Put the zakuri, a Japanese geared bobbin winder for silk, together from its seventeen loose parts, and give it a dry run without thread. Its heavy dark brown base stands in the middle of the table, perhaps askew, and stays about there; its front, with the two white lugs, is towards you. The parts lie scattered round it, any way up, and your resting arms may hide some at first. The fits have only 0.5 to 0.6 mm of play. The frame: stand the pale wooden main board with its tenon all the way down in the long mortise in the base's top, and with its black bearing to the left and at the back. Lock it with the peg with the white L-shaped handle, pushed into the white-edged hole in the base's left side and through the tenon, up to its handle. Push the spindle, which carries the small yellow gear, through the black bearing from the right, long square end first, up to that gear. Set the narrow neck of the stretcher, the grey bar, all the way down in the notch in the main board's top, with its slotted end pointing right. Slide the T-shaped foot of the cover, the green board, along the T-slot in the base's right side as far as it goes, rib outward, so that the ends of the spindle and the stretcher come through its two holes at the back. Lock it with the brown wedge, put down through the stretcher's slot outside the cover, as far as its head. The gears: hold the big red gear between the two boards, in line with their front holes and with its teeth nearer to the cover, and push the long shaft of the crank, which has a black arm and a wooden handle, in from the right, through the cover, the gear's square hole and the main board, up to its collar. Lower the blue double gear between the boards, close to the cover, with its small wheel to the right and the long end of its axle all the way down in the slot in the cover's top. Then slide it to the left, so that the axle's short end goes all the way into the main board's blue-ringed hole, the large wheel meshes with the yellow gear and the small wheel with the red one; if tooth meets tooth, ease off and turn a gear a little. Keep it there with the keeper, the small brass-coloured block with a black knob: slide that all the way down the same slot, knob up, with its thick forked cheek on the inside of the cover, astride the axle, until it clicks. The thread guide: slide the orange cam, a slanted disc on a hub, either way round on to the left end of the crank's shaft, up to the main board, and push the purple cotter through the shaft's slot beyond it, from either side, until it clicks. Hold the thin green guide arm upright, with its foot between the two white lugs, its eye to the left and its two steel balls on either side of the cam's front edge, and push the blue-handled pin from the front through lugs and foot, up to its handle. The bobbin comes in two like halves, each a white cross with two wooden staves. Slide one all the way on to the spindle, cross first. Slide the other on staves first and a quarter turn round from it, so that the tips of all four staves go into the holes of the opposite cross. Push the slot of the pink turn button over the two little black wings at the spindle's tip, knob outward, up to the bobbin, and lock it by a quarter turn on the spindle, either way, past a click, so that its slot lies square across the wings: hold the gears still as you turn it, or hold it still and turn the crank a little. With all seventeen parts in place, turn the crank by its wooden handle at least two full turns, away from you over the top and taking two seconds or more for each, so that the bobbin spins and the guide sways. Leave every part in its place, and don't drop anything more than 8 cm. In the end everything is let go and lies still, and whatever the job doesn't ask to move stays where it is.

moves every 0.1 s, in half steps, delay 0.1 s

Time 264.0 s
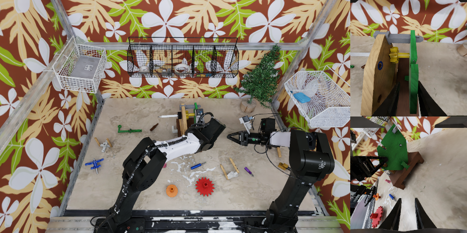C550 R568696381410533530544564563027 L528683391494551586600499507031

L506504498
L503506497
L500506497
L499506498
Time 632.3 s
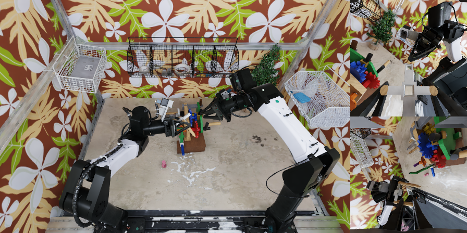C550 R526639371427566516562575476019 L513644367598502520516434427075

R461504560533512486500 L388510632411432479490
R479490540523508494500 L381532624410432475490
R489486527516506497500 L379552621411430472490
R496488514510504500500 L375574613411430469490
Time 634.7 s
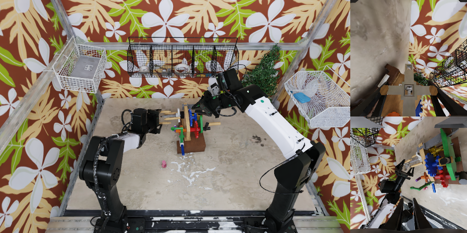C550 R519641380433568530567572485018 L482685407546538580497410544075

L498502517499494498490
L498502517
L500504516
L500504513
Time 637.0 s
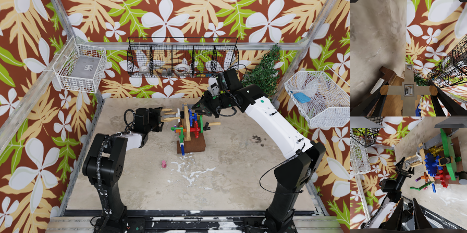C550 R519641380433568530567572485018 L484684410545534583495408540075

L497512493
L496510495
L497504497
hold
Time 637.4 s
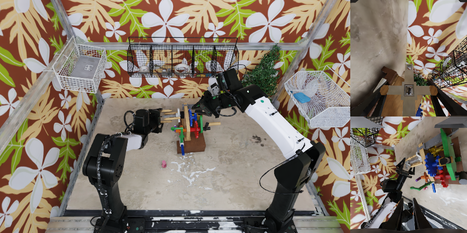C550 R519641380433568530567572485018 L483686409544534583495409540075

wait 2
L502500499
L504500499
L506498501
L508498501
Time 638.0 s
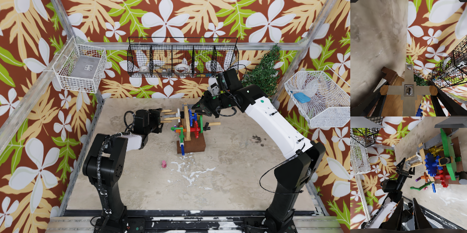C550 R519641380433568530567572485018 L483686409544534583495408540075

L511498501
L513498503
L510498502
L507498502
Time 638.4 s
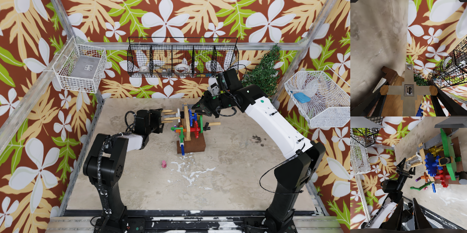C550 R519641380433568530567572485018 L484686409544534583495408540075

L504496505
L504496505
L505496503
L505496503
L504496505
L503496503
L501494504
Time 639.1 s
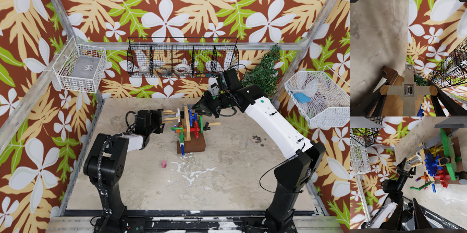C550 R519642380433568530567572485018 L485686409544534583495409540075

L500494503
L501496502
hold
hold
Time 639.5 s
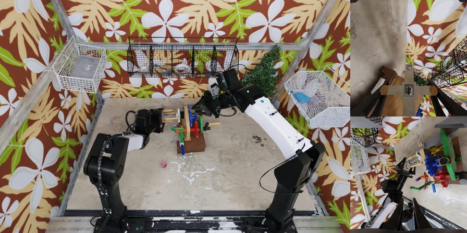C550 R519642379433568530567572485018 L485686410544533583495408540075

hold
L506502501498498501490
L510502500
L516500500
L517502499497500500490
L513502500
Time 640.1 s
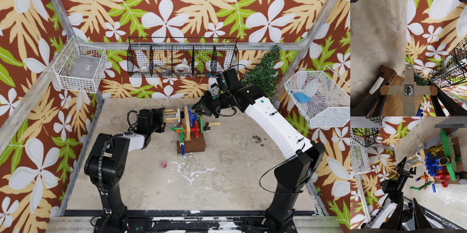C550 R519642379433568530567572485018 L487685410544534583495408539075

L514504499
L517504499
L514504499
L516502500
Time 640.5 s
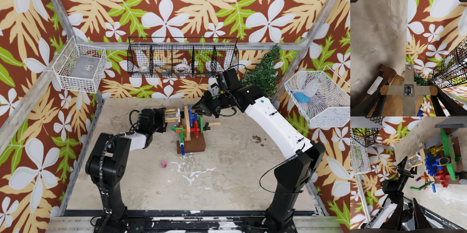C550 R519642379433568530567572485018 L489685410544534583495409540075

L516500500
L513500500
L516500500
L516502500
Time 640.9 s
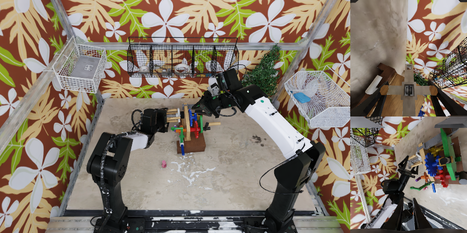C550 R519642379433568530567572485018 L491685410544535583495409541075

L513500500
L516500500
L516500500
L516500500
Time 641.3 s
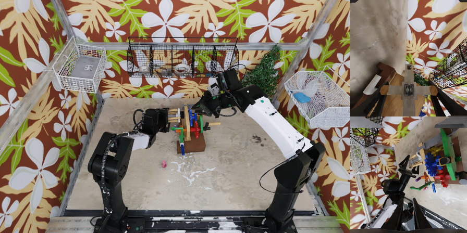C550 R519642379433568530567572485018 L493685410543535583495409541075

L517500499
L519500498500504500490
L519500498
L517500499
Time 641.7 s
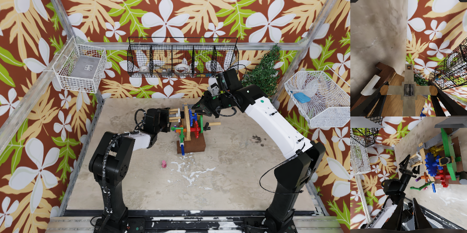C550 R519642379433568530567572485018 L494685410542535584495409541075

L516500497
L510502500500502500490
L506502501
L500504500498500501490
hold
hold
L501504502
hold
hold
L500500500
hold
hold
hold
L498498501500500500490
L497498500
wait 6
L498498501500500500518
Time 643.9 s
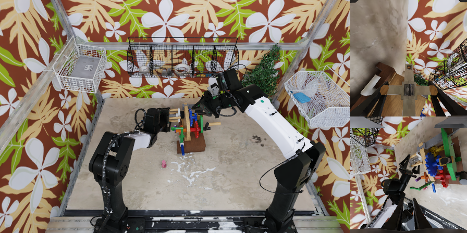C550 R519642379433568530567572485018 L494685410542535583495409541075

L500498500500500500518
L500498500500500500516
hold
hold
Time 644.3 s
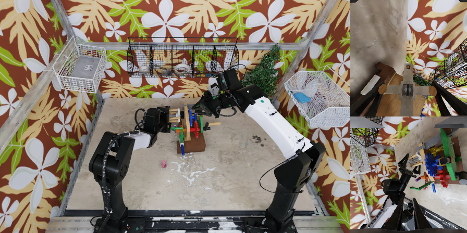C550 R519642379433568530567572485018 L494685411542535583495409541090

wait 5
L486494488
L473490476
L457484460
L444480450
L439478446
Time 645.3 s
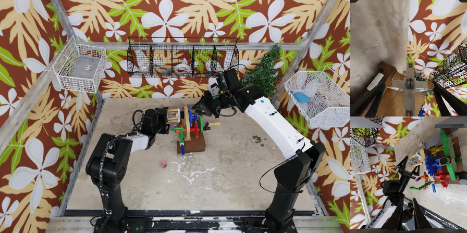C550 R519642379433568530567572485018 L490685407542536584495409542090

L440484445500504503500
L434506427485504520500
L424524412472506535500
L430538387457512555500
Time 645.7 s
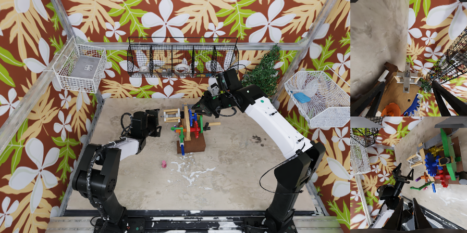C550 R519642379433568530567572485018 L479681400539538584496410543090

L436554369447518568500
L457570347437532584500
L466572340433542592500
L483568339437556597500
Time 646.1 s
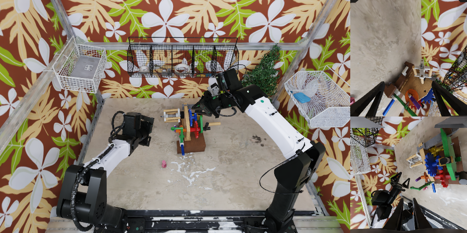C550 R519642379433568530567572485018 L471683384531564571525423558090

L495566337440568597500
L510568353447578594500
L518564373456586589500
L535568400466586579500
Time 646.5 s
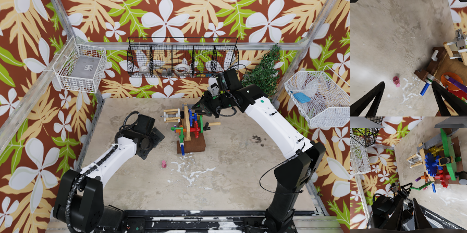C550 R519642379433568530567572485018 L477689363518588544572457555090

L544576421471582569500
L535566444481562553500
L522550464489546540500
L501526482496526527500
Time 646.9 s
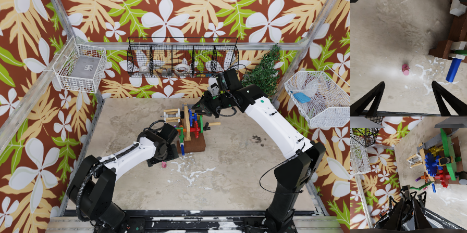C550 R519642379433568530567572485018 L487699351507596527596487523090

L489514493497514518500
L483508495498506514500
L483508495497504513500
L482510494497502513500
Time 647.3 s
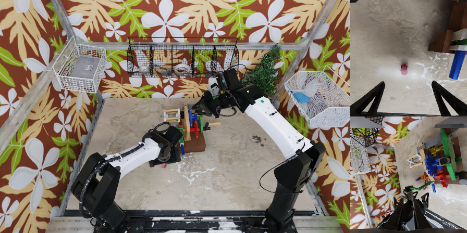C550 R519642379433568530567572485018 L489700351504596527598491516090

L484510493497502513500
L485508494498502510500
L489506493498500507500
L493504495
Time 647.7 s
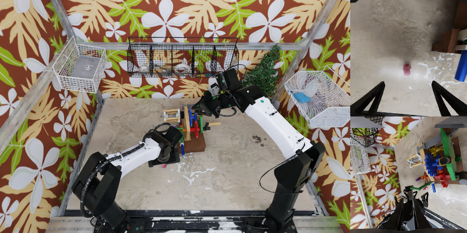C550 R519642379433568530567572485018 L487701351501596526599495515090

L496504495
L500502497
L500502497
hold
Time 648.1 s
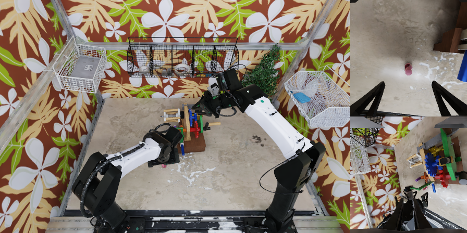C550 R519642379433568530567572485018 L486701350499597526599497515090

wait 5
L501516504499500498460
L500532510499498498460
L500546513497498497464
L501552514497500497485
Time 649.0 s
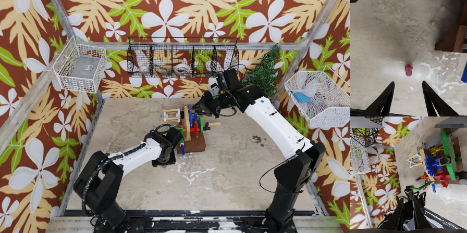C550 R519642379433568530567572485018 L486704350498597525599498515048

L503546516499500496492
L501542517
L503528513
L505516509
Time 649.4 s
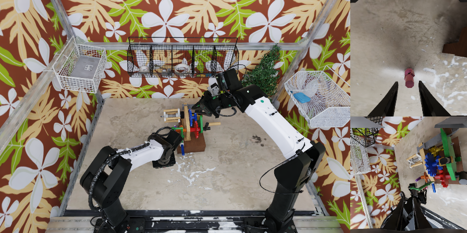C550 R519642379433568530567572485018 L486711351497597524599499516037

L506504508
L505504503
L504504502
L503504500
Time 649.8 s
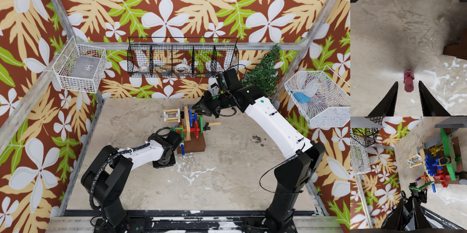C550 R519642379433568530567572485018 L486712352498597525599498516037

hold
L500502500499500498463
L500502500500500500463
L500500500500500500485
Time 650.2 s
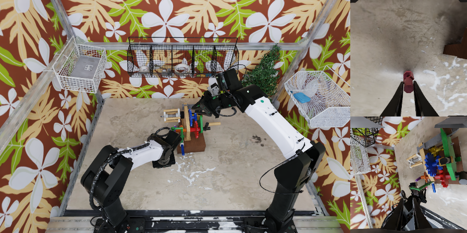C550 R519642379433568530567572485018 L486712352499597524599497515016

L500500500500500500486
L500500500498500501486
L500500500498500501486
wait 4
L499480498
L496462495497500503490
L494442477482490494490
L493428457466482484490
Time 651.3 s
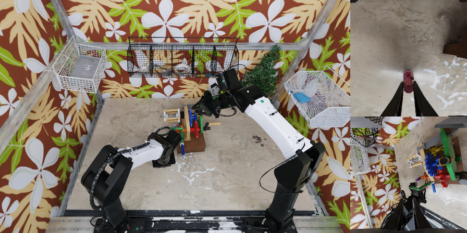C550 R519642379433568530567572485018 L486711352499598522599498515016

L488436428442464470490
L482448401423448462490
R500494503503500495500 L491452389411434456490
R499490506506502488500 L504450387403428453490
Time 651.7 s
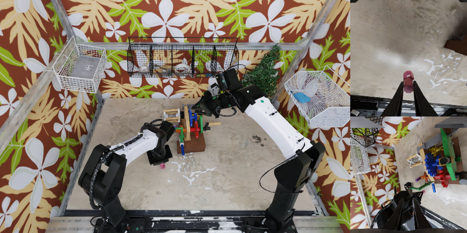C550 R519642379433568530568572485018 L484704346510599498594491534016

R475494520532496466500 L523440402403424450490
R451504535556490445500 L533432417400420449490
R428530538575484427500 L540418445402418448490
R424546543583482418500 L545406466403416447490
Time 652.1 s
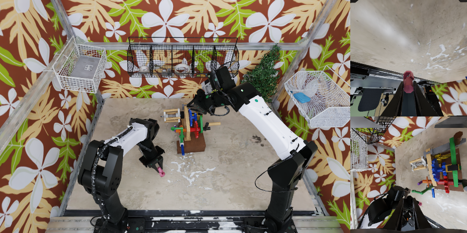C550 R512640380441571538577564501018 L484698336539586467572494569016

R432548547589484413500 L542400505405412448490
R433534554598482414500 L542398533406410447490
R433520551600480414500 L528414580417416448490
R431516542600480414500 L518430614429422450490
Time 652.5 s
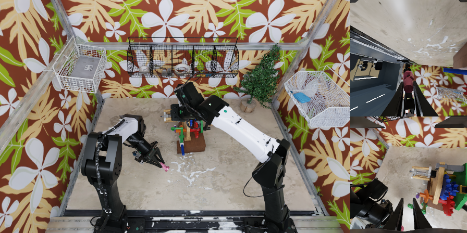C550 R496650381461572558592522534018 L487689340573557462538513592016

R435522534598480411500 L501456638455436454490
R439528526594482409500 L489472642477448459490
R447532517590484404500 L475478641505460465490
R453530509587486404500 L462478641523468471490
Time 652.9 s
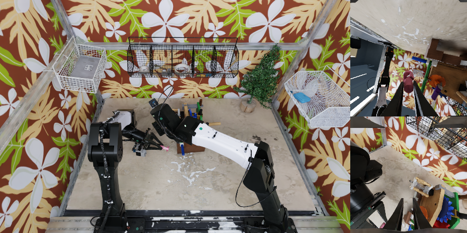C550 R483659381476554581580464548018 L486687363591536480512522597016

R469536499582488401500 L448478639541472475490
R481542492579492400500 L437478638556476478490
R500546487567496405500 L427478633567478482490
R515550483559500411500 L423476631577478487490
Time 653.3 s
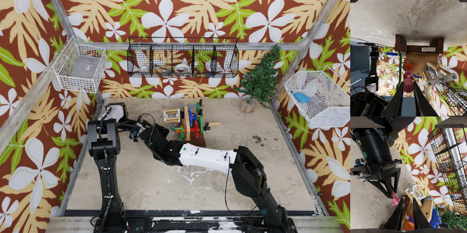C550 R477671378484532594541416535018 L476687387595531501500499600016

R523538487546504432500 L449478605567482490490
R524526491534506452500 L477480583554486490490
R517504499521506475500 L513480551532494489490
R511492504515508490500 L538478525517498489490
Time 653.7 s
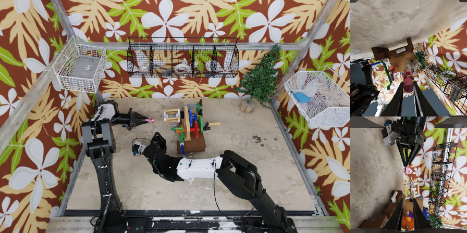C550 R479681374489517598505402518018 L465688403594527519490467594016

R508490504509508498500 L545470508507502489490
R508496504506506501500 L545456502505502491490
R507504502503506500500 L530442502508502491490
R507506502 L517440499508500491490
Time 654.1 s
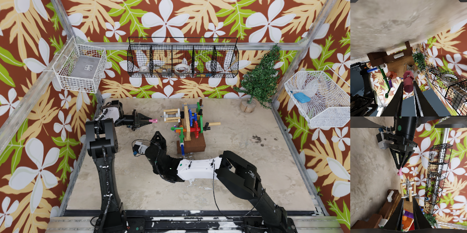C550 R480679375490513599502401514018 L470692405594526520489467594016

R506508501 L512444498508502491490
R503510500 L512450496507502492490
R501508502 L512450493505502491490
L512450493505502491490
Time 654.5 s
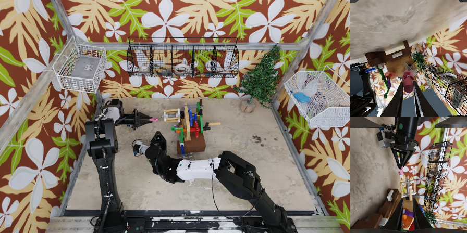C550 R481679375492513599503401513018 L470691406594526521489465593016

L512456493507502492490
L509468495503502495490
L507486497
L503502497
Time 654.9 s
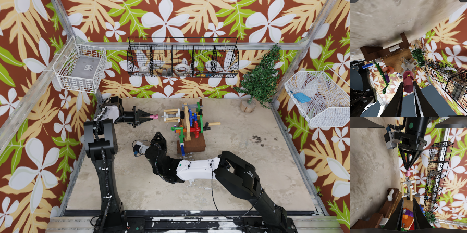C550 R481680375493513599502401513018 L472684405595522521488462592016

L500506500
L500508500
L500508500
L500508500
L500508500
L500508500
L500506500
L500506500
L500506500
L500506500
L500506500
L500506500
L500506500
L500506500
L499506498
L500506500
L500506500
L498506501
L498506501
L498506501
L503504500496502498490
L508504501493502495490
L511500501493502495490
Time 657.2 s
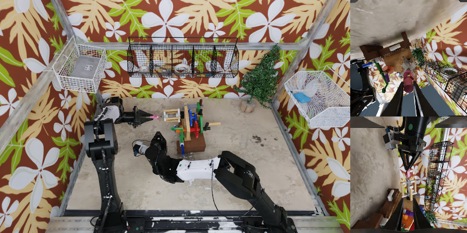C550 R481680375493513599503401513018 L472685405595522520488465593016

L513492503
L510488502
L504488505
L501488504
